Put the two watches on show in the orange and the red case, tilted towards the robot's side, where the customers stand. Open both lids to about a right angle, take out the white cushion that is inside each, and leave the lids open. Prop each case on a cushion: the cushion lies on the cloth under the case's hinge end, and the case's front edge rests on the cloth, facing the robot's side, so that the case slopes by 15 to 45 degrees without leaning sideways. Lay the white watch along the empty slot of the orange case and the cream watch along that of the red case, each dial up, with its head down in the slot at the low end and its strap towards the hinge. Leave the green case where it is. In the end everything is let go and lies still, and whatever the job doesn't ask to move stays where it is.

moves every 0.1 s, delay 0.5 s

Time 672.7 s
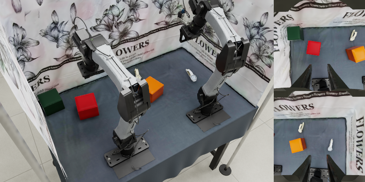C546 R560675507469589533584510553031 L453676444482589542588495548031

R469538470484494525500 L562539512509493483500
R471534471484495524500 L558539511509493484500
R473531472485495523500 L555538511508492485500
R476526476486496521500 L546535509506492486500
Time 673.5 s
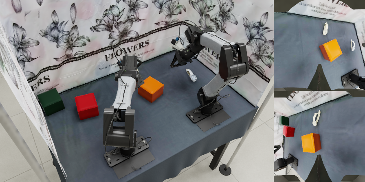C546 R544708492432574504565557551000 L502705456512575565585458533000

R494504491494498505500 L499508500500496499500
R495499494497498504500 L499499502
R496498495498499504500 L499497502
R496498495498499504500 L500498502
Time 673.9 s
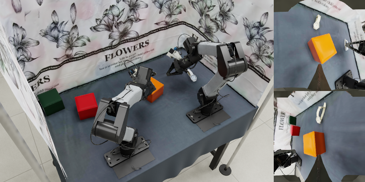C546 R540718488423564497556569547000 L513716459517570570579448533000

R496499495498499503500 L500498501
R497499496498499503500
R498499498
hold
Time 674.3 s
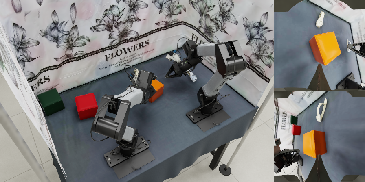C546 R540719487422563495554571545000 L513719458516571569577448536000

hold
hold
hold
hold
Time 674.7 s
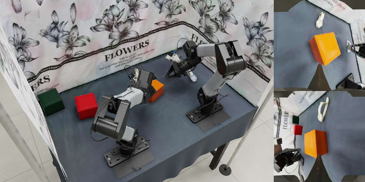C546 R539718486420560493552573545000 L513719459515570570577448536000

R495504498501499499500 L500505502
R490508496 L499511504501499499500
R492514494500498499500 L499517503
R497519496 L498522501498499500500
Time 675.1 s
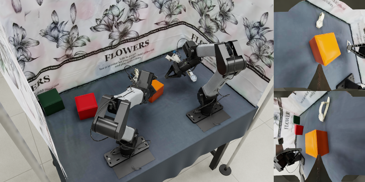C546 R538718486420560492551574544000 L513719459515570570577448536000

R500522498499500497500 L499521500
R500521498 L500519500498499500500
R499518497 L501516501
R498515495 L501514503
R497510494 L503509504
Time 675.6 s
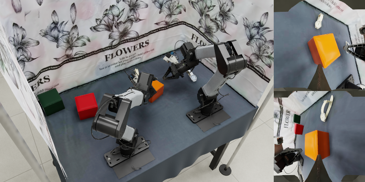C546 R535722485419558492548574547000 L513721460516567573576445534000

R497505494499501497500 L504507503
R496500491499501497500 L509495507
R494496487 L515485513
R496495490 L513482514
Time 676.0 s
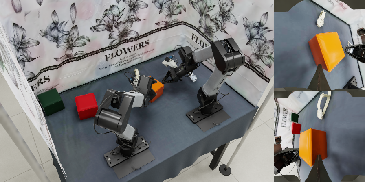C546 R534727484419558491548573548000 L514725461516567573575444535000

R497496493 L510482515503499498500
R496487494 L509472514504500496500
R495478494498499502500 L509463515504501496500
R492468498493499496500 L507454517499501489500
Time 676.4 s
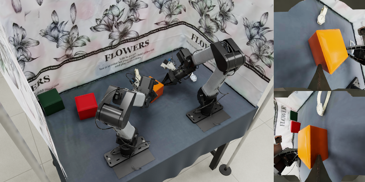C546 R533728481421560491549573548000 L515728461514570570577448537000

R488461505489498491500 L505448521494501481500
R482459513484499484500 L503447524488502471500
R480464516479499478500 L505452524482504464500
R479470519478500475500 L507462522479506461500
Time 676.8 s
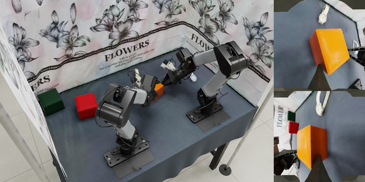C546 R534728480423563492554571545000 L515727460511573567578452540000

R478475521479501475500 L511469520479508459500
R479481519483501479500 L512474517483508463500
R480485517485501483500 L513475516486509466500
R485489511492500491500 L514477514495508475500
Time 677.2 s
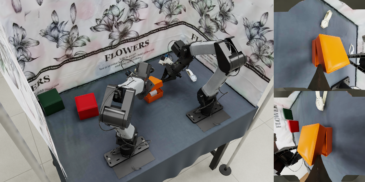C546 R531718480438574474568568529000 L509716464519581555565448555000

R489493506498500497500 L515478513502507482500
R500498509 L505487502505506488500
R510503517 L495496494505505491500
R512495521 L491489490505505492500
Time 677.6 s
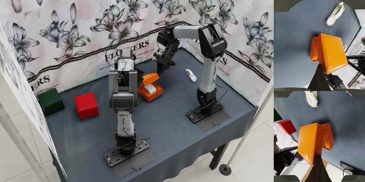C546 R527712485460580454585550514000 L506713468544584532546448572000

R514485523 L489482486503504494500
R510479521503498503500 L492475489505504496500
R507482518504497503500 L494472495507504497500
R505490513503497502500 L497476502507503497500
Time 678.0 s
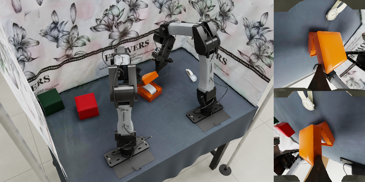C546 R527713488464580453587547512000 L506712468553580529542445572000

R504495509503498501500 L499480506507502497500
R503497507503498500500 L500483506506502497500
R503496506 L500484506505501497500
R503496506 L500484506505501497500
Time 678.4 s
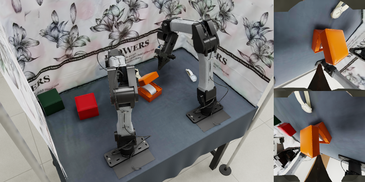C546 R530709493462578451587548510000 L502710462556578527542445573000

R503496506 L500484506505501497500
R503498505 L500487505504501498500
R503500503 L501492502503501498500
R502501502 L500496501
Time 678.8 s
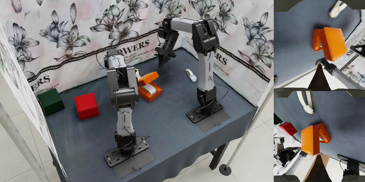C546 R531708493462578451587549511000 L502709462557578527542444571000

hold
hold
hold
hold
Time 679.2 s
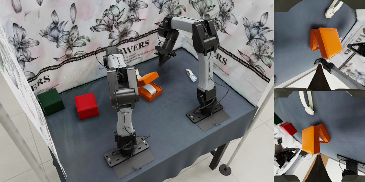C546 R531707495462579452586549513000 L502705464559575530542440569000

R484499503501501502500 L487501496502498503540
R469499506502501504500 L475501492504496506540
R450499501503502506500 L462502487507494509540
R435498492503503507500 L456507482507494512540
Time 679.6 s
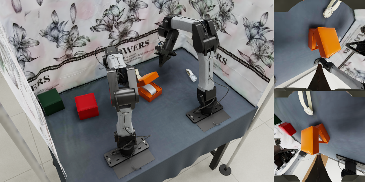C546 R531708495463580452587548513000 L502705464559575530541439568000

R428495477501505508500 L450514478506493514540
R426494467500506508500 L446516476506493515523
R429494457499507507500 L443516475507494516508
R434495450497508506500 L442515475508494517500
R440495446497508505500 L442514475508495517500
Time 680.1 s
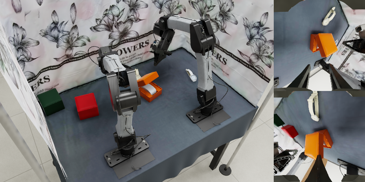C546 R519708498459581458584552519000 L491701463552574542540435565068

R443492446498509505500 L442514476509495517500
R446493446500509505500 L443513477509495516500
R448496446501509505500 L447512477509495515500
R455503444501509504500 L453512480509496513500
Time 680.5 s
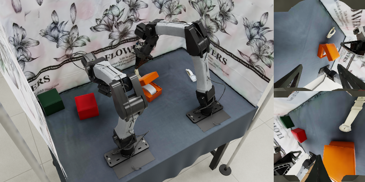C546 R492709489449579465576560524000 L471702456534575556541434563091

R460510443502509503500 L457514482508497511500
R475522446501509500500 L465518485507498507500
R486530450501509499500 L471522487505499505500
R497539467500508497500 L483528491504500502500
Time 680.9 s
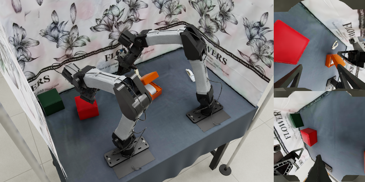C546 R472707474441574468570567524000 L451702449515573567546435561091

R501541480500507497500 L491532494
R504531492500506496500 L500529497500501496500
R506522497500505495500 L504523498499501495500
R504511496500503497500 L506517499500501496500
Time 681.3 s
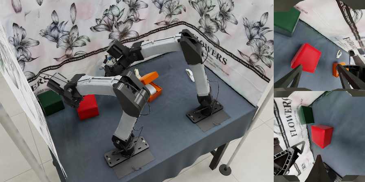C546 R457707454432568473563574526000 L433702444497566575552437558091

R504508495 L506516499499501496500
R504508494 L506516499499501496500
R504508493 L506516499499500496500
R503506494 L505513499499500496500
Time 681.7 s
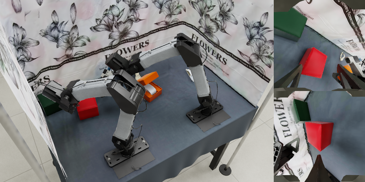C546 R456716448431569477565573523000 L428706442494563577554437556091

R502503497 L503508500499500497500
L501503500
L501502500
hold
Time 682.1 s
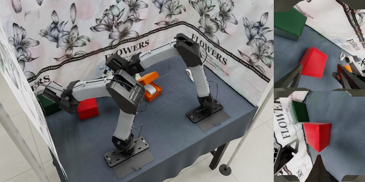C546 R457717448432570478566572523000 L429708442495563577554437556091

hold
hold
hold
R496507497 L498508501501500500500
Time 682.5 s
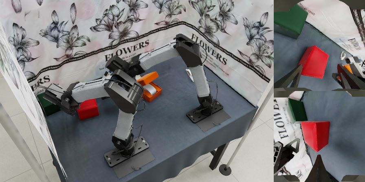C546 R457718447432570478567571522000 L429710441496564577553436556091

R492515495500499501500 L496516502
R493524495 L498521501
R498533496500498497500 L500521500501500499500
R499531497500499497500 L502517500
R497526497 L505515501
R494516496 L507508502
R493511495 L509502503
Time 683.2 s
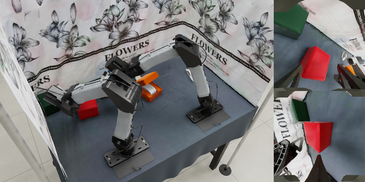C546 R455718446430568478564573523000 L429713442496563577553436555091

R487497493 L515499505
R480484491 L521496508
R481481494 L517494506
R484484497500500503500 L511495504
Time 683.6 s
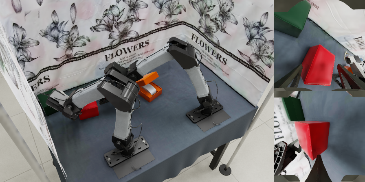C546 R454727445431569477565573523000 L430720442496563578553436555091

R484474498500500505500 L510486505502500496500
R485464498500499505500 L510476507502501496500
R484456501491499503500 L507468513494502494500
R482449503482499502500 L503463520487502493500
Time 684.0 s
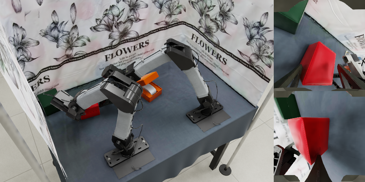C546 R453728444435572478569569523000 L433721443493564577555438556091

R479447507470499500500 L499463529478502491500
R479451508461499498500 L498473531470501487500
R479460507456499496500 L497483531467499486500
R481465505455498496500 L497488530467498487500
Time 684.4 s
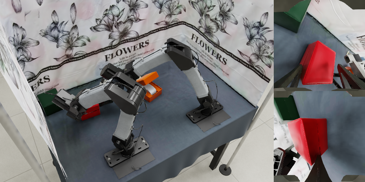C546 R454727444439576478573565522000 L434719442494569572551440561091

R483472504460498497500 L499492528471497489500
R486476501464497498500 L500493527476497491500
R489480494475496500500 L503492521487497494500
R492483490484496503500 L505492517496497497500
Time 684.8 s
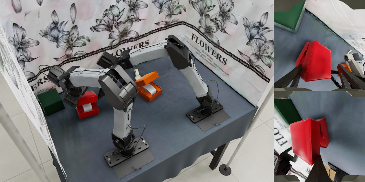C546 R452718449444573461579561502000 L432710448504586550549455575092

R504492492491496504500 L493494508502497498500
R513499498493496504500 L479497502503498497500
R523500503495497503500 L473494498503499497500
R528490507497497504500 L467489494503500499500
